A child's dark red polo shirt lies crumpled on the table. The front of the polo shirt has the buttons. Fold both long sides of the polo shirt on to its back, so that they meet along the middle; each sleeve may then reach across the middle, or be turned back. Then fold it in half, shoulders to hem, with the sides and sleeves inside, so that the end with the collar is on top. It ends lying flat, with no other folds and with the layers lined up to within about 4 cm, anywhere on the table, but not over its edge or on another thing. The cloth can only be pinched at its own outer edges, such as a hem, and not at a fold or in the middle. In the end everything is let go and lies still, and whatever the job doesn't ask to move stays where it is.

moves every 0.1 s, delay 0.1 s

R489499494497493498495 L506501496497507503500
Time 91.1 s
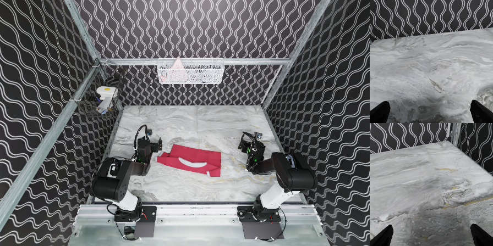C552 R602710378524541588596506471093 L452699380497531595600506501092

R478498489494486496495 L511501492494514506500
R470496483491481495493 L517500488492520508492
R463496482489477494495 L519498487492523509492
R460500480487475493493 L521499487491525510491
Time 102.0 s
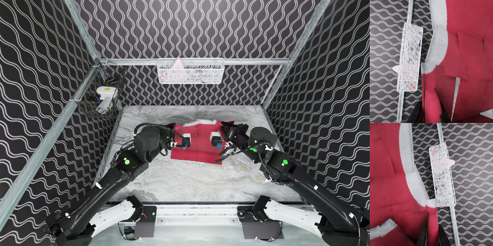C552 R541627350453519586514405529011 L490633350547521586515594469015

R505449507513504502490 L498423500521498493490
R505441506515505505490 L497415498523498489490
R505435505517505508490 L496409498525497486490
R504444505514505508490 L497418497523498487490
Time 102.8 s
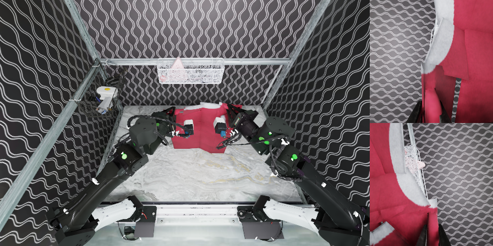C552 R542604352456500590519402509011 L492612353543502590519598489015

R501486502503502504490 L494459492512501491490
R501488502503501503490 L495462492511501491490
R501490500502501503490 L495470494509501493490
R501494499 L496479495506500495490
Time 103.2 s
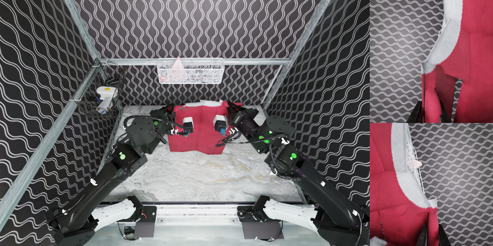C552 R542602353458497591521402507011 L491606353543495590523597495015

R500497499 L498488497504500497490
L500495499
R499503500
R499503501 L501504501
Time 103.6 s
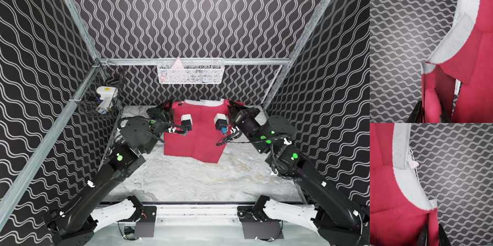C552 R543600352458495591522403505011 L490600352543488590527596500015

R499503501 L501504501
R499503500 L501504501
R499502500 L501504501
R500502500 L501504501
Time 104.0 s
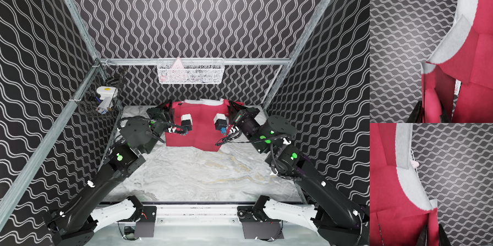C552 R543600352458495591522403505011 L490600352543488590527596500015

R500502500 L501504501
L501504501
R500502500 L501504501
L501504501
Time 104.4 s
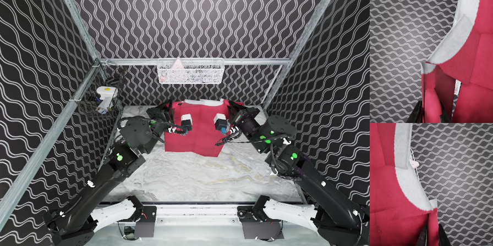C552 R543600352458495591522403505011 L490600352543488590527596500015

L501504501
R500502500 L501504501
L501504501
L501504501
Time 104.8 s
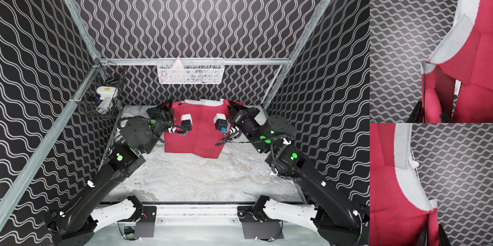C552 R543600352458496591523403506011 L490600352543488590527596500015

L501504501
L501503501
L500503500
L500502500
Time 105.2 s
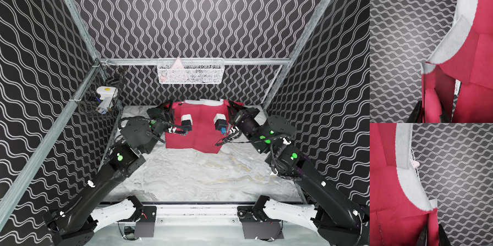C552 R543601352458496591522403506011 L490601352543488590527596500015

hold
hold
hold
hold
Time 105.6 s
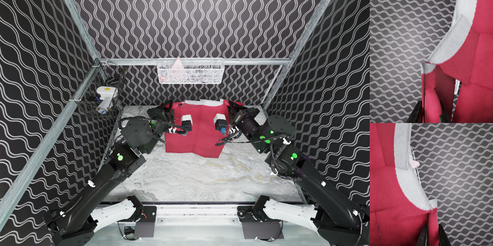C552 R543601352458496591522403506011 L490601352543489590526596500015

hold
hold
hold
hold
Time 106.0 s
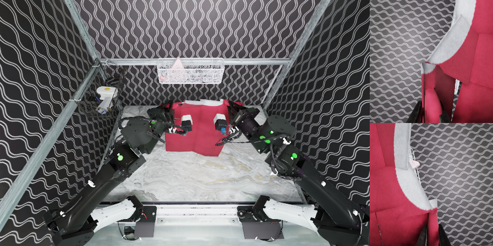C552 R543601352458496591522403506011 L490601352543489590526596499015

hold
hold
hold
hold
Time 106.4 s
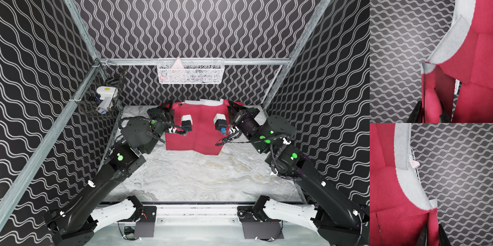C552 R543601352458496591522403506011 L490601352543489590526596499015

hold
hold
hold
hold
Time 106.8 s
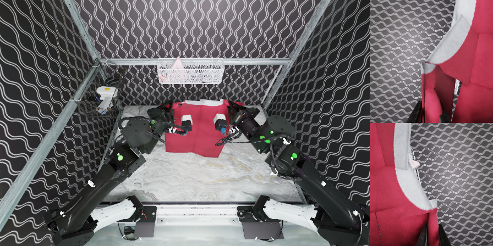C552 R543601352458496591522403506011 L490601352543489590526596499015

hold
hold
hold
hold
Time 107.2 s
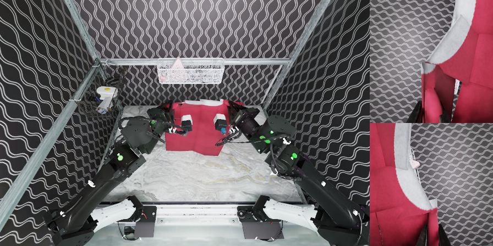C552 R543601352458496591522403506011 L490601352543489590526596499014

hold
hold
hold
hold
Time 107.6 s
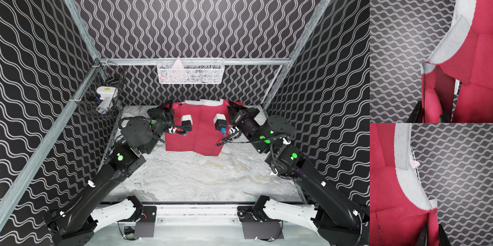C552 R543601352458496591522403506011 L490601352543489590526596499014

hold
hold
hold
hold
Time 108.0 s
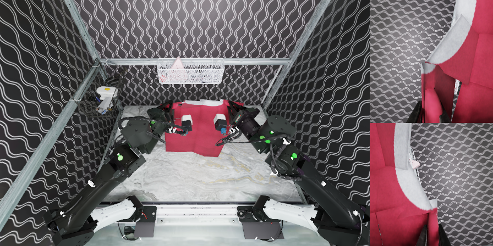C552 R543601352458496591522403506011 L490601352543489590526596499014

hold
hold
hold
hold
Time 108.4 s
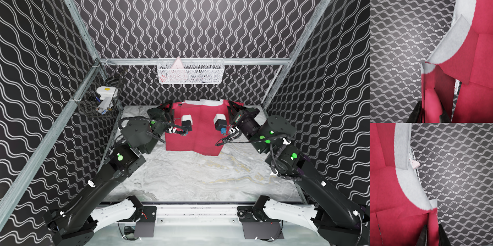C552 R543601352458496591522403506011 L490601352543489590526596499014

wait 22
R500500486500498500490 L500500486492504500490
R500500472500495500490 L500501472485508500490
R500500460499494500490 L500501459479511500490
R502500456499494499490 L500509455475512502490
R502506458497496498490 L501522455472512504490
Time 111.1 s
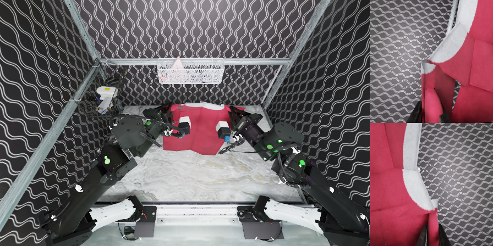C552 R542599343452494588524403506011 L490596343549496587529595488014

R502514461496497496490 L503533457470512507490
R502517475496500495490 L505538471475509508490
R503519476496501495490 L504540471476508509490
R504520473496501495490 L504541468476508509490
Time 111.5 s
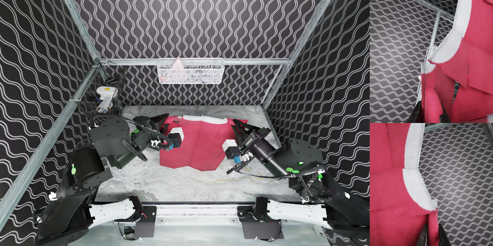C552 R542600329445494583524404510011 L488596328560512579527590466014

R503518471497500496490 L504535468479508508490
R504518472497501496490 L500531467480506507490
R507517476497503496490 L498530470481504507490
R506516476497503497490 L498527472482503507490
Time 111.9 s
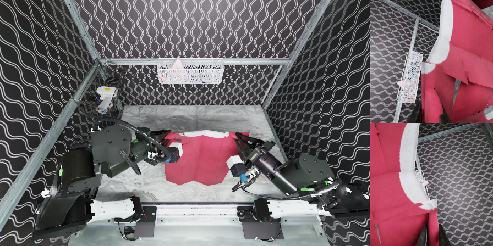C552 R542604317439497579523404514011 L490602315569528567518583447014

R508513485498505497490 L498525482486501507490
R509515493498507497490 L498527489487499508490
R508515498498507498490 L499528494488498507490
R506515497498505499490 L500525495489499506490
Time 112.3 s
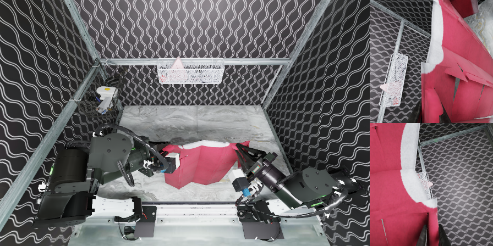C552 R543608311439500579521403516011 L489607308570539559513575435014

R504511499499503499490 L502520496492500505490
R503509498 L503519496493501505490
R502508498499502499490 L503519496493501505490
R501509496 L503521496493501505490
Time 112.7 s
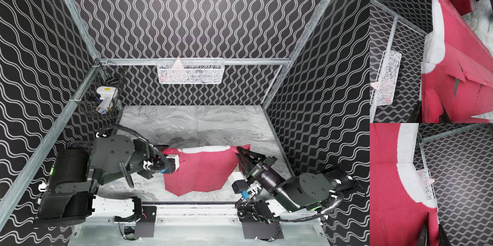C552 R543611310440501580520403516011 L488609307570543557512572431014

R500509496498501500490 L504522495492502506490
R500511496 L504522495492502506490
R501508497 L504519497493501505490
R501506498 L502516498495500505490
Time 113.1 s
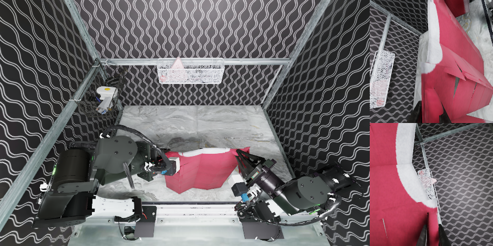C552 R543613309440502580521404518011 L489612305571547553510568427014

R501504499 L503515500496500505490
R500503499 L503514501497500505490
R500503499 L503512501498500504490
R499502499 L502512501498500504490
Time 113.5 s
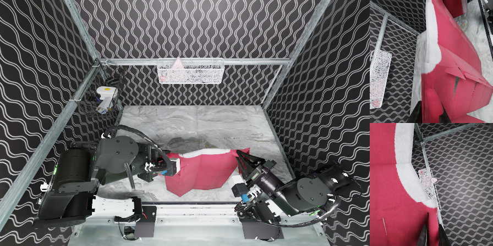C552 R544614308441502581522404518011 L489613304571548552509566426014

R499502500 L502510501498500504490
L501506501
L501503500
L501502500
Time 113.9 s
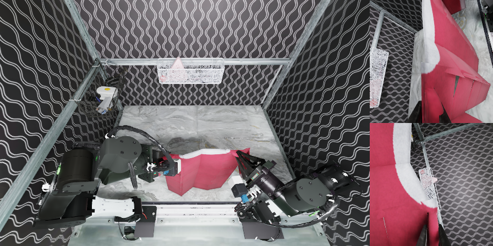C552 R544614308441502581521404518011 L489615305569551551507565425014

hold
hold
hold
hold
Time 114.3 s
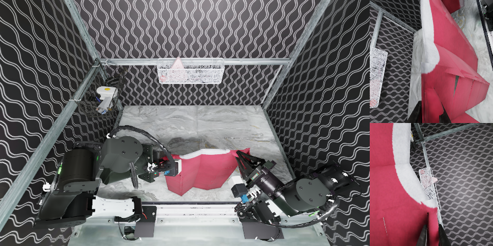C552 R544614308441502581521404518011 L489615305569552551507565424014

hold
hold
hold
hold
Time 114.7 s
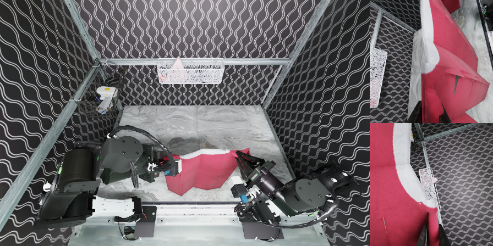C552 R544614308441503581520404518011 L489615305569552551507565424014

hold
hold
hold
hold
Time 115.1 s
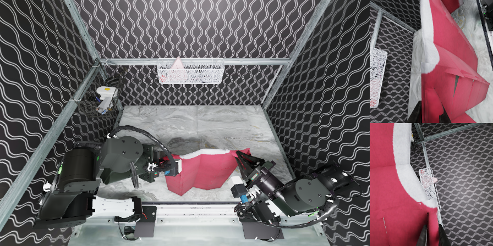C552 R544614308441503581520404518011 L489615305569552551507565424014

hold
hold
hold
hold
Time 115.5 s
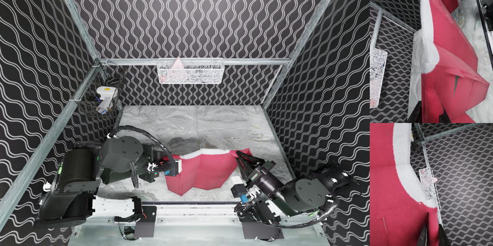C552 R544614308441503581520404518011 L489615305569552551507565424014

hold
hold
hold
hold
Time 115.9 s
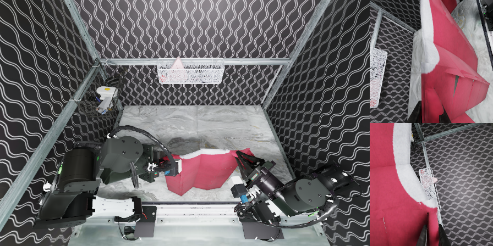C552 R544614308441503581520404518011 L489615305569552551507565424014

hold
hold
hold
hold
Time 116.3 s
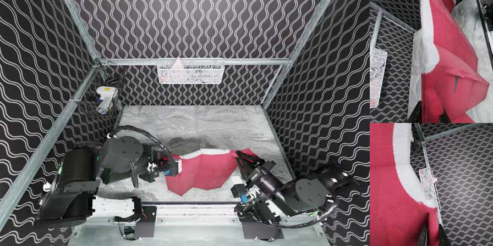C552 R544614308441503581520404518011 L489615305569552551507565424014

hold
hold
hold
hold
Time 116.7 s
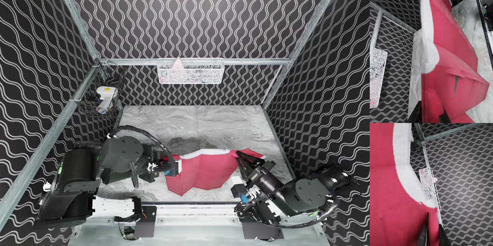C552 R544614308441503581520404518011 L489615305569552551507565424014

hold
hold
hold
hold
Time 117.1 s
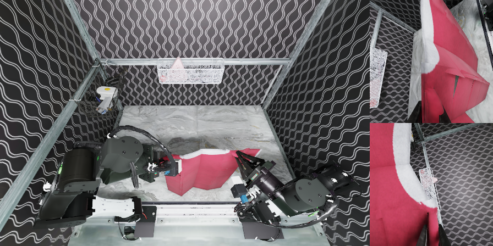C552 R544614308441503581520404518011 L489615305569552551507565425014

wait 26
R500502504499500499490 L500502505501499500490
R500504509 L500504509501498499490
R500506513499501499490 L501506513502498499490
R500507513499501500490 L505508513502499499490
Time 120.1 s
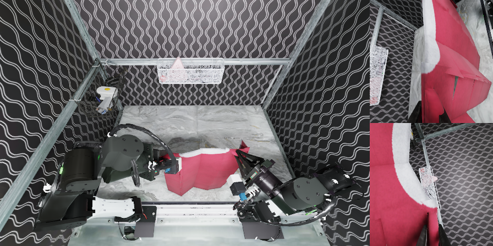C552 R544615310443503582520404518011 L489616307567552553508566425014

R499508511 L506505512503500498490
R498509511498499500490 L506503512503500498490
R497508511 L507503512503500498490
R497508510498498501490 L507503513503500498490
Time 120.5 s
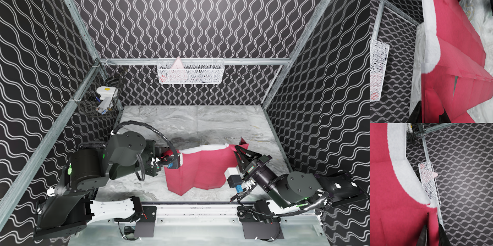C552 R545616315446504584520404517011 L488619311564552556510567427014

R496510510498498500490 L507504513503501498490
R496510510498498501490 L506504513503501497490
R497509511498498502490 L506504513503501497490
R497509511498498502490 L507504513503501497490
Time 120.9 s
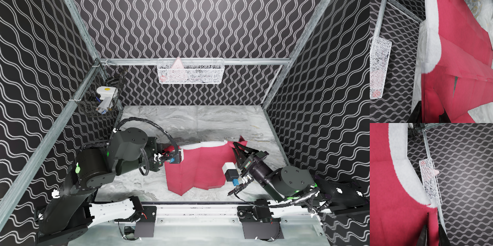C552 R544619320448505585519403518011 L488621316562551559513568428014

R497510512496498502490 L507506515501501498490
R496510513495498503490 L507508516500500498490
R496513514494499503490 L507511517498500498490
R494518515494499502490 L509514518497501498490
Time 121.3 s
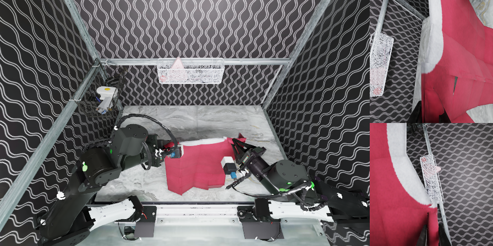C552 R545621325450507586520404520011 L488623321561550562515569429014

R492520516493499501490 L509515519496501498490
R492520517493499501490 L509514519497501498490
R493518516493498502490 L509514518497501498490
R494518516493498502490 L509515518497501498490
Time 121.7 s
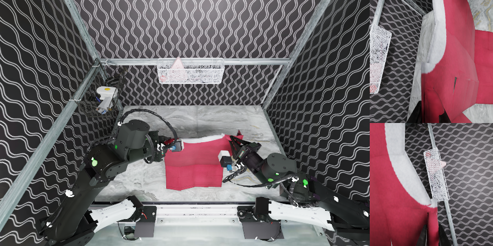C552 R545627332453513588520405525011 L488628328558553562518566427014

R494520519492498502490 L508518523496501498490
R493522522492498503490 L507519525496501498490
R493527527490496503490 L507523530495503498490
R492529529489494503490 L509526533494505498490
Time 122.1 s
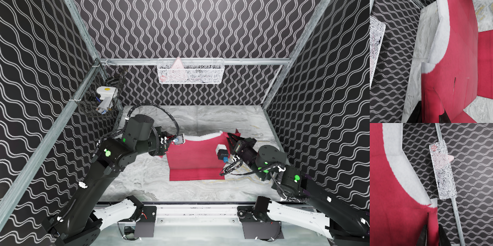C552 R546632338456519588520407531011 L488634335556556561520562424014

R492523525490493504490 L509524528495505498490
R489523523490492504490 L510524528496506497490
R489525524489491505490 L509524527496507497490
R491523524490492505490 L507523528496506497490
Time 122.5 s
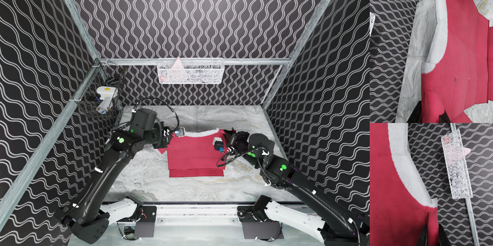C552 R545643350455532584518412543011 L488642347556560556520556420014

R492524525490493505490 L508526530495506497490
R491525525491492504490 L508528529495506497490
R492524524492493504490 L508526527496506497490
R492525525492494504490 L507528528496506497490
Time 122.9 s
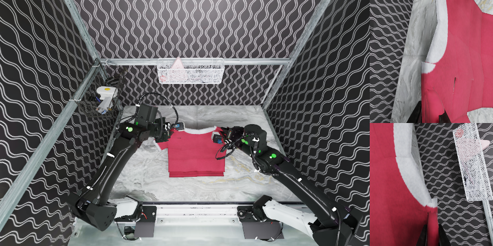C552 R545651359453539579518417552011 L488650356557563552519552417014

R492525526493494504490 L507529528496506497490
R493523524494494504490 L506528526496505497490
R494523526494494503490 L506530527495505498490
R494522527495494503490 L506530528495505497490
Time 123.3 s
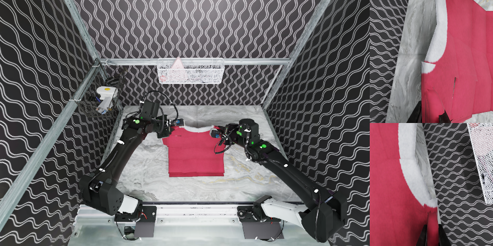C552 R545661368450546574518422561011 L488658365558566548518547414014

R494519526496495503490 L506527527495505497490
R494517528496495503490 L506524529496504497490
R494514530497495504490 L507520530498505496490
R495511530498495504490 L507517528498505496490
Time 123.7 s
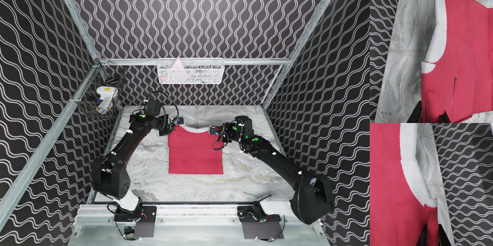C552 R545671377449553568517429568011 L488670374559569542516540410014

R495516530497495503490 L506521529497504496490
R495518530496495502490 L506523529497504497490
R495516528497495502490 L505522527497504497490
R496519528496495502490 L505524527496504497490
